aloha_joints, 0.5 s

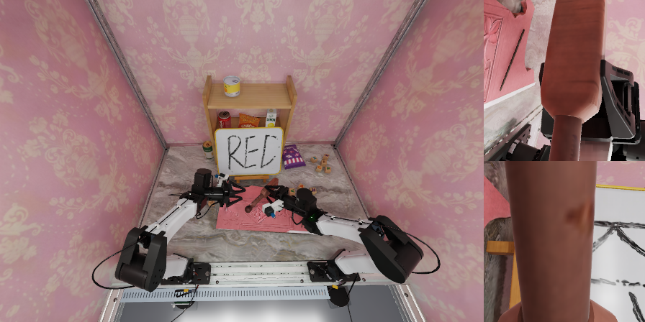R joints 34 81 25 44 -17 -78, 301 -45 166, 61 76 -22, 34 -1 94, 45. L joints -17 79 43 -2 60 -68, 271 71 199, 13 -94 -30, 24 -27 93, 53. Camera -92 69 894, 62 0 -79, -1 -100 -1
[-0.292, 1.383, 0.751, -0.034, 1.047, -1.185, 0.57, 0.592, 1.412, 0.429, 0.762, -0.294, -1.369, 0.49]

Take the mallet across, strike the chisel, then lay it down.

[-0.342, 1.298, 0.655, 0.166, 1.200, -1.368, 0.58, 0.547, 1.482, 0.365, 1.103, -0.411, -1.313, 0.00]
